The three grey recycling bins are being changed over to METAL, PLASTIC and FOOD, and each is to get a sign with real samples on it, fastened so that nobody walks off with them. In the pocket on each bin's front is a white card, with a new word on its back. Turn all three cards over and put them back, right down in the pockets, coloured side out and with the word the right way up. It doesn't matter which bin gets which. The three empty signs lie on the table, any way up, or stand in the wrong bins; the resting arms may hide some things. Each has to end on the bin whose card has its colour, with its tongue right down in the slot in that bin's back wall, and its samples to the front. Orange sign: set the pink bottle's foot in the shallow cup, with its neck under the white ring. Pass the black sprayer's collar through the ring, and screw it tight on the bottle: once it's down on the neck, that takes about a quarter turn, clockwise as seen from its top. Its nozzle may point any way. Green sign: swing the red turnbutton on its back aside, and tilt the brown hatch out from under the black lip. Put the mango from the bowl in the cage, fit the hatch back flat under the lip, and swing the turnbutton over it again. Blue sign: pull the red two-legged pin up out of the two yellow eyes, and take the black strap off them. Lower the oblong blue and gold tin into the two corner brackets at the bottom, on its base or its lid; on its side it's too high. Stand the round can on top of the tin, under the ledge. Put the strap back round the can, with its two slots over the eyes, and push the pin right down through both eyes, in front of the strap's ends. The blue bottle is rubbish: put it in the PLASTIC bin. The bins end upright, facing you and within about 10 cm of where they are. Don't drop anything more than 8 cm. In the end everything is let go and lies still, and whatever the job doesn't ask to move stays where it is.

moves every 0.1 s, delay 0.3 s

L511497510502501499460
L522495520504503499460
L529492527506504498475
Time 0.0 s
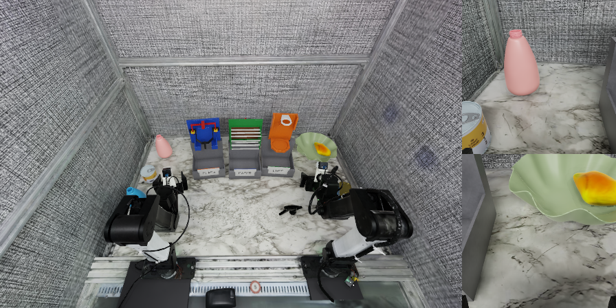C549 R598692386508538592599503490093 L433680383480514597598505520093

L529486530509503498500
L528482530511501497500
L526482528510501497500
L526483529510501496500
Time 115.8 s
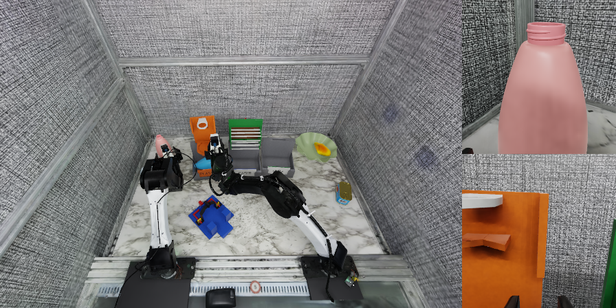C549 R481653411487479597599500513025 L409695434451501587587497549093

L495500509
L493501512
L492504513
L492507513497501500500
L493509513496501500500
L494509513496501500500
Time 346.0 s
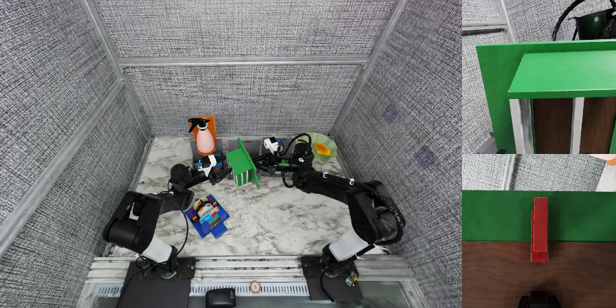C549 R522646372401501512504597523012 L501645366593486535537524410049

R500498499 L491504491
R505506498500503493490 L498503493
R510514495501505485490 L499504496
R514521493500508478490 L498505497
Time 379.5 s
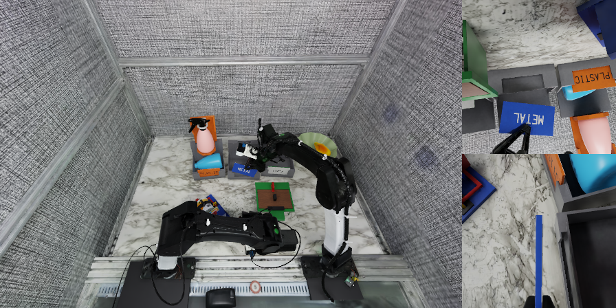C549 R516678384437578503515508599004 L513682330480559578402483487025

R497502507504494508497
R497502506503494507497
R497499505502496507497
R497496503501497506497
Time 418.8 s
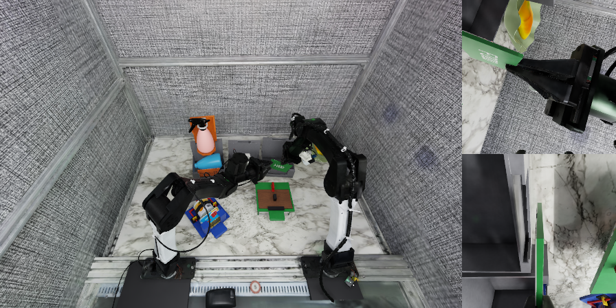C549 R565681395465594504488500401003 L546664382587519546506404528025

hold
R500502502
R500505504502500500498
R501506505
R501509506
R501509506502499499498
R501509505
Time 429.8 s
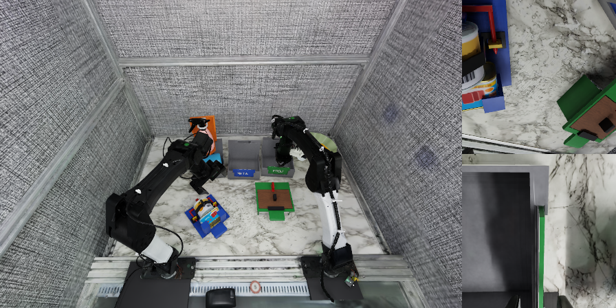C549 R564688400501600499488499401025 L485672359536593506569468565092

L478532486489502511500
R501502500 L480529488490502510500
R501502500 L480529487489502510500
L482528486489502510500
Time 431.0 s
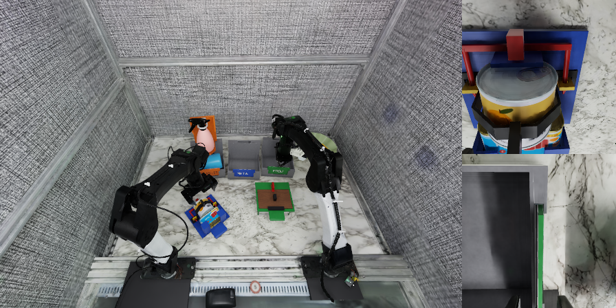C549 R564687400500600500488500401025 L472690355519598495575489566092

L491513487491500505500
L491513487491500505500
L491513487491500505500
L491513487491500505500
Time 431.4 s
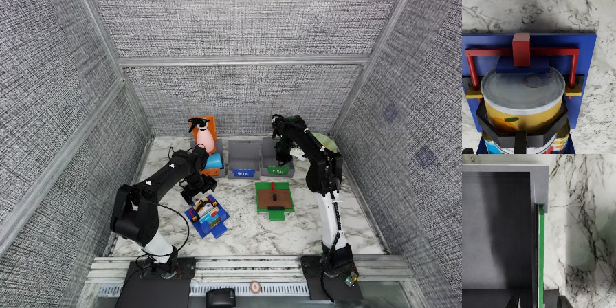C549 R564687400500600500488500401025 L472691354517598494575490565092

L492510487492500504500
L495505490494501503500
L497501493497501501500
L498500496
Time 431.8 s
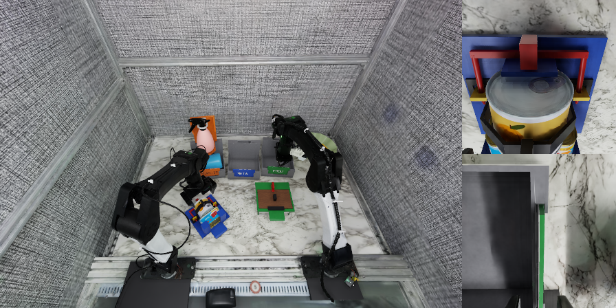C549 R564687400500600500488500401025 L470694352514598489575496566092

hold
hold
hold
hold
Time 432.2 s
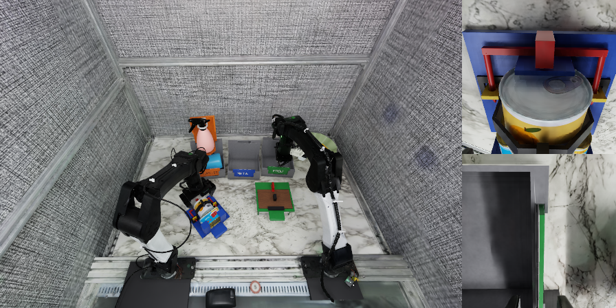C549 R564687400500600500488500401025 L469694351513598487576499565092

hold
L502504500
L503509499
L503513500
L505514502
L506514504
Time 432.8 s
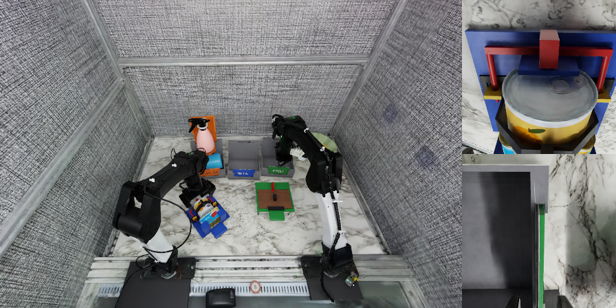C549 R564687400500600500488500401025 L469696349513598485576500565092

L507515504
L506511505
L507511505
L507511504
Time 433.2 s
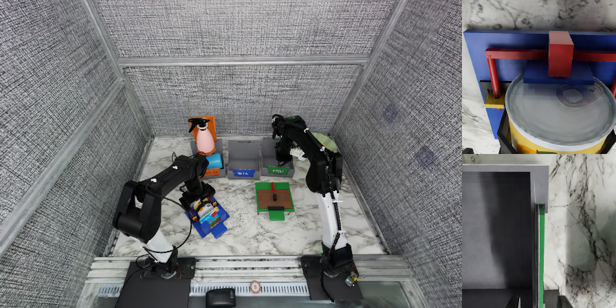C549 R564687400500600500488500401025 L468700349513598485576500565092

L507512503
L506513501
L505512501
L505512501
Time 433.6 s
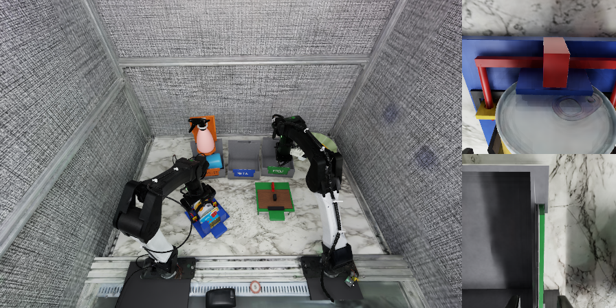C549 R564687400500600500488500401025 L469702349514598487576498565092

L505510502
L505507502
L504504502
L504503502
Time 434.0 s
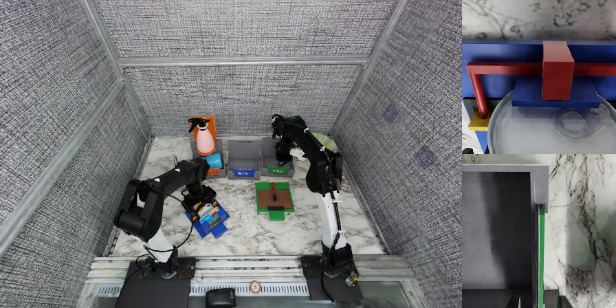C549 R564687400500600500488500401025 L469705349514598486576498565092

L504503502
L504502502
L504502502
L502501502
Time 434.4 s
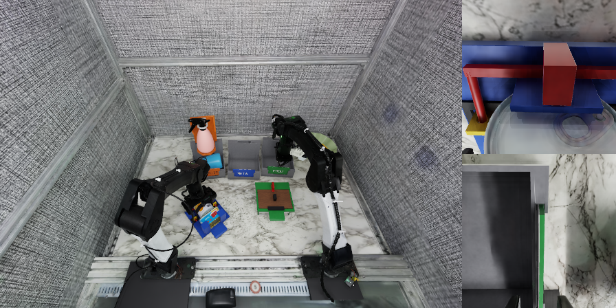C549 R564687400500600500488500401025 L470706349514598486576498565092

L501501502
hold
L500500501500500500460
L500499500500500501460
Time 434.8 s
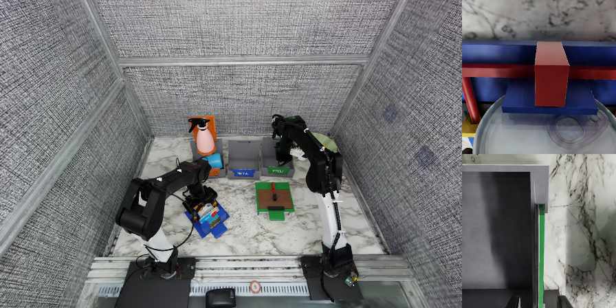C549 R564687400500600500488500401025 L470706349514598487576498565092

L500499500500500501460
L500499500500500501460
L500499500500500500460
hold
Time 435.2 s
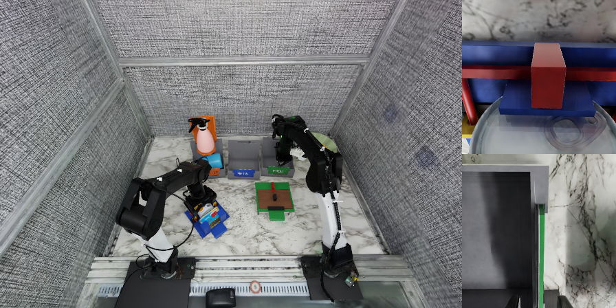C549 R564687400500600500488500401025 L471706349514598487575498566082

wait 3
R497480494506496503500 L500489500
R494460489512493505500 L499478500
R492439485519491508500 L500468500
R487425489524489511500 L500462499
R484427489525488511500 L506456508506502501490
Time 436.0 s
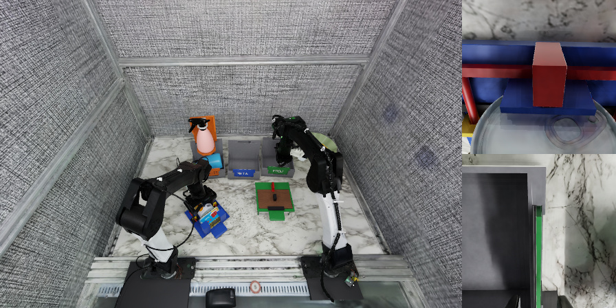C549 R565683397500600503490503400025 L470705350513598486575499566082

R483435489522487511500 L512452517511505502490
R483442489520487510500 L520449528518507503490
R483441489520486510500 L525448537523508503490
R483439488521486511500 L526449540524509504490
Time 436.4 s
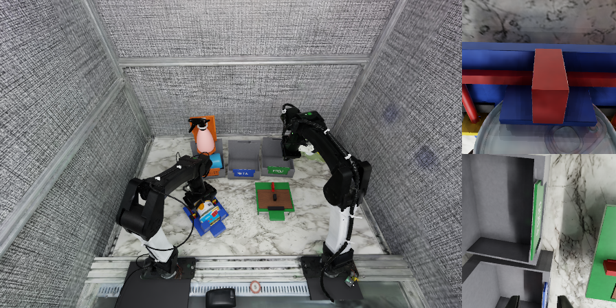C549 R563658390489596527498527404025 L472696353508599490578500563082

R483436487522486511500 L526451542525509504490
R485455493516489508500 L524456541523508504490
R487475500510492505500 L521458541523507504490
R488491506505494503500 L517461537521506503490
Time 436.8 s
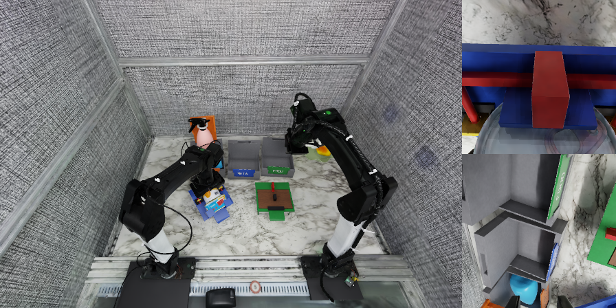C549 R561641386479588542504544410025 L480684363503600508584493554082

R489496508503495503500 L518458538523507503490
R489496509503496503500 L519455540524508503490
R489496509503496503500 L519455539524508503490
R491496509503497503500 L521452543526508502490
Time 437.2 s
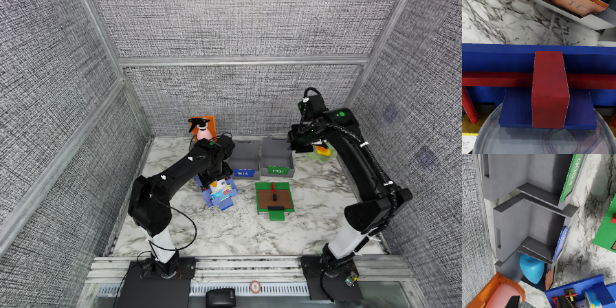C549 R560636383475585546507549413025 L487676372497597523588492546082

R494498507502498502500 L521449545527509502490
R497498504 L520449545527508501490
R499498502 L522445547529508501490
L523442549531508501490
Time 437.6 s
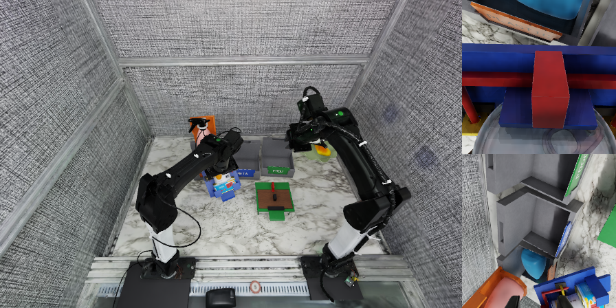C549 R558636385472584547508551414025 L492670380494593535593492537082

L522442547531508501490
L523438549532508500490
L523434551533508500490
L518438544530505498490
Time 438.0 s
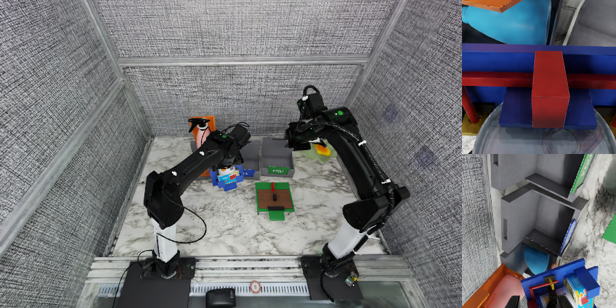C549 R558635386472583548508552415025 L498665387493588546596493528082

L517438541529504497490
L518434542531504497490
L515438537528503497490
L519431543532504496490
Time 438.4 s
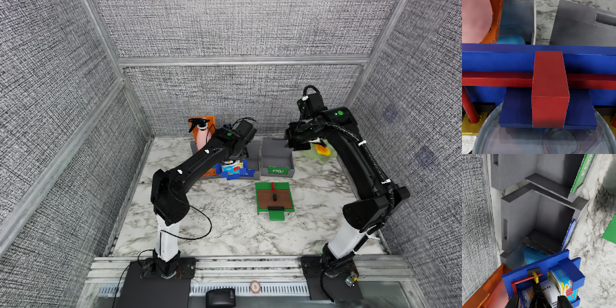C549 R558635386472583548508552415025 L503660394494582557598494519082

L515434536529502494490
L515430537530502494490
L512433531528500493490
L516426537531502494490
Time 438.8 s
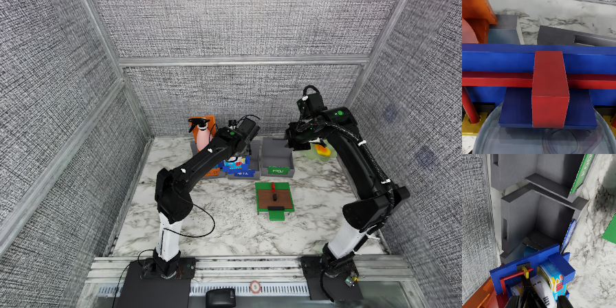C549 R558635386472583548508552415025 L507657399495577563599497512082

L514429534530501493490
L511431530528500491490
L514424535531501492490
L512426531529500492490
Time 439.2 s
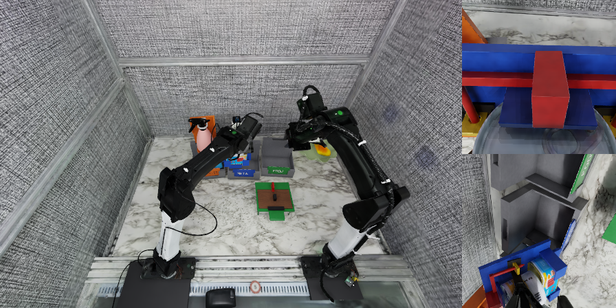C549 R558635386472583548508552415025 L510654404496573569600500506082

L510427529528499491490
L507430524526498489490
L507427524527498489490
L507427523527498489490
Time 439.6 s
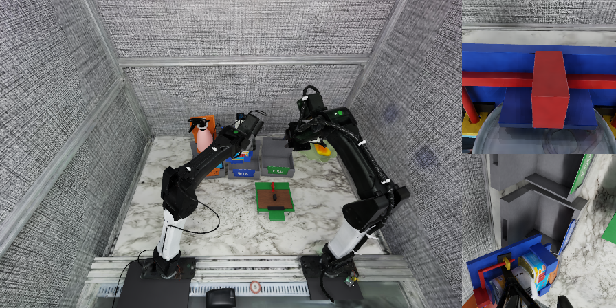C549 R558635386472583548508552415025 L512653407497569572600501503082

L506428523527497488490
L505429521526497488490
L505430520525496488490
L509424527528498489490
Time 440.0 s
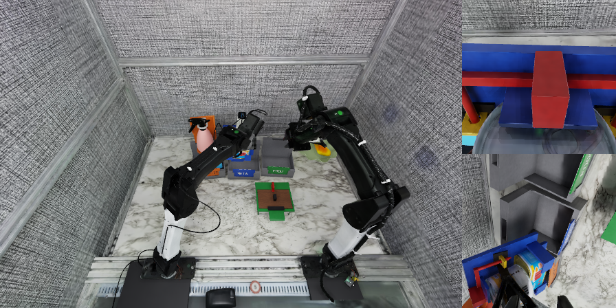C549 R558635385472583547508551415025 L513652408498568573600502501082

L509424527528498489490
L508429524527498489490
L511432527527499490490
L513434530527501492490
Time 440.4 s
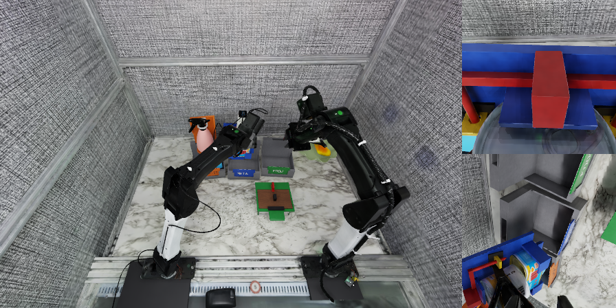C549 R558635385472583547508551415025 L514647411499563577600502500082

L516431533529502492490
L513432528527501490490
L508433523526499489490
L505436520525498488490
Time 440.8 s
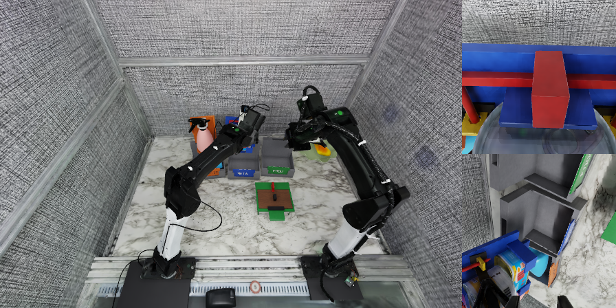C549 R558635385472583547508551415025 L517644414500559581600505496082

L505439520525498487490
L504446519524498487490
L503453517522497487490
L501455514520497488490
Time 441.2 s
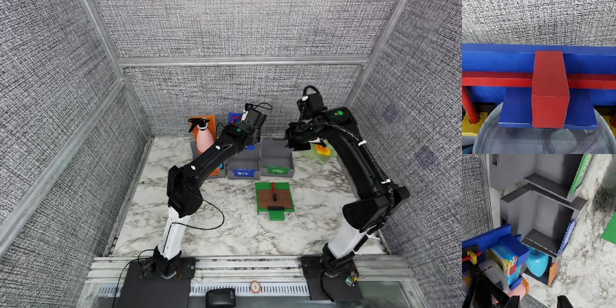C549 R558635385472583547508551415025 L519643417502554584600506493082

L500447512520497487490
L501442513521497486490
L501442513522497485490
L501446512522497485490
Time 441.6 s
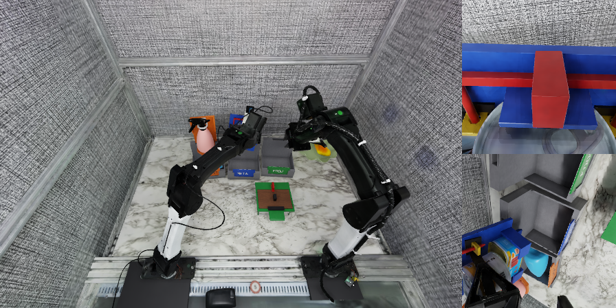C549 R558635385472583547508551415025 L520648417501555583599508493082

L500447511521497486490
L499440510521497486490
L499430511522497484490
L499426512523497484490
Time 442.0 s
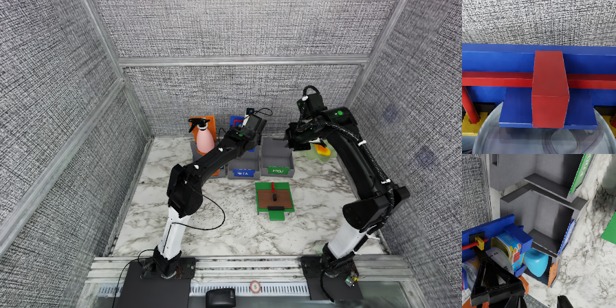C549 R558635385472583547508551415025 L520652418501555583599509493082

L499427511523497484490
L499428510522497484490
L500430509522497485490
L500434508520498486490
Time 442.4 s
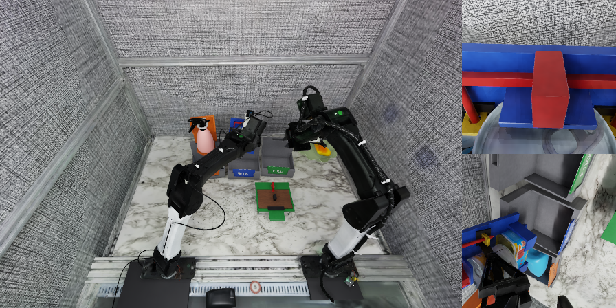C549 R558635385472583547508551415025 L520652418501554584599509493082

L502444508518498487490
L504459508514499489490
L507476509510500491490
L509490509506501494490
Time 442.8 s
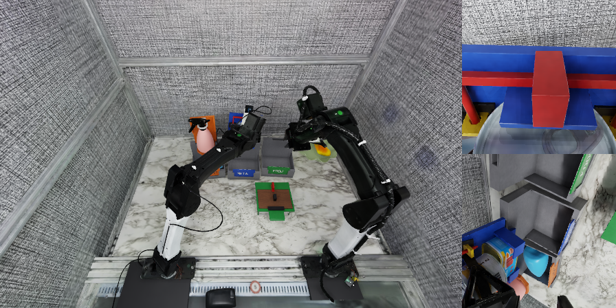C549 R558635385472583547508551415025 L519640418502546589600504496082

L509496507504502495490
L508498506502502496490
L507501505501502497490
L506504504
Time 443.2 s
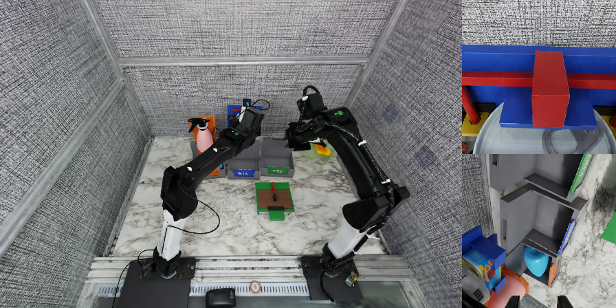C549 R558635385472583547508551415025 L519633419503538592600499497082

L505505503
L505506503
L504506503
L503506503
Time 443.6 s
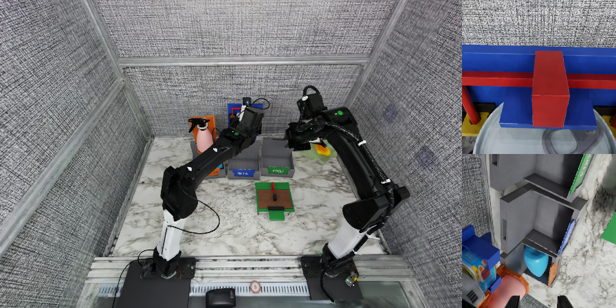C549 R558635385472583547508551415025 L520632420505537593600497496082

L502505502
L500503500
hold
L499499499
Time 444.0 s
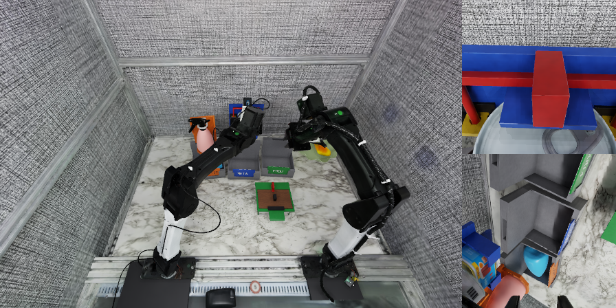C549 R558635385472583547508551415025 L521634421506538592600497495082

hold
L499501499
L499504499
L498507499
L498510498
L498513498
L497514497
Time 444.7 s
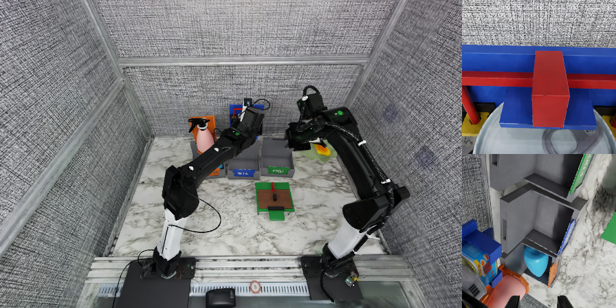C549 R558635385472583547508551415025 L521634421506537593600496495082

L496510496
L496507496
L496505496
L495503495
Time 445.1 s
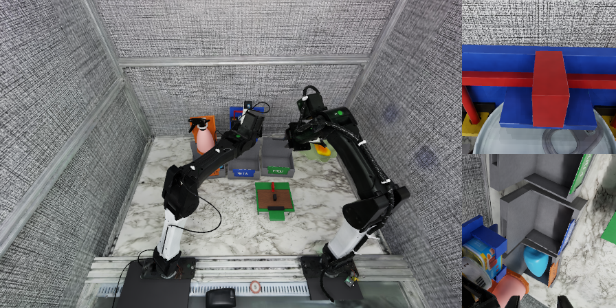C549 R558635385472583547508551415025 L521639421506539592600498495082

L495500495
L495499494
L495497494
L495496494
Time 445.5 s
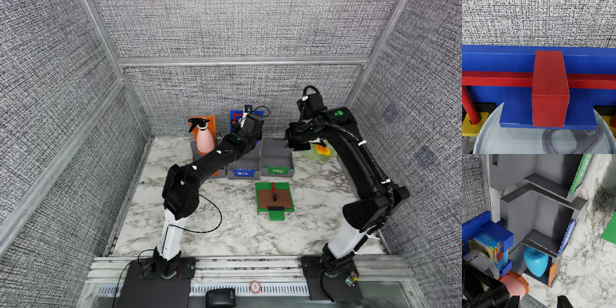C549 R558635385472583547508551415025 L521644421505540592600498495082

L495497493
L495499493
L496501493500501500490
L496504493498501501490
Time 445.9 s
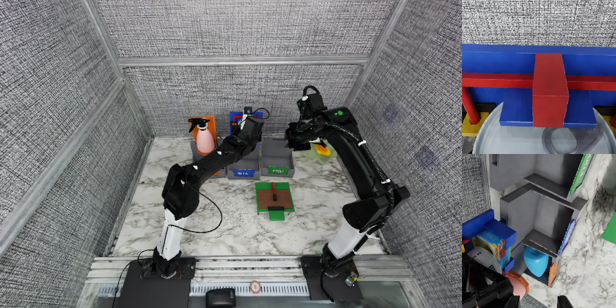C549 R558635385472583547508551415025 L521645422505538592600498496082

L497506493497501501490
L497508493496501502490
L497511493496501502490
L497514494497501502490
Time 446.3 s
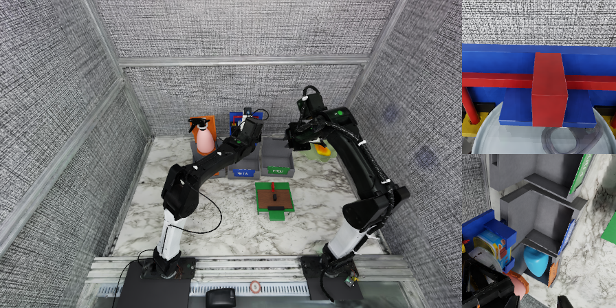C549 R558635385472583547508551415025 L521645422505538593600497496082

L497515494497501502490
L497517493496501502490
L498520492496502502490
L498518493496501502490
L497515494498501502490
L498510495
L497510495
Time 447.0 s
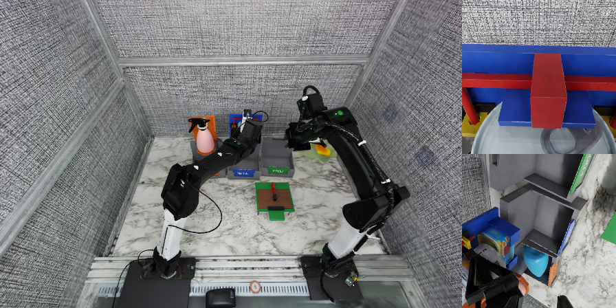C549 R558635385472583547508551415025 L521650421505540591600498495082

L497510495
L498509495
L498508495
L497507495
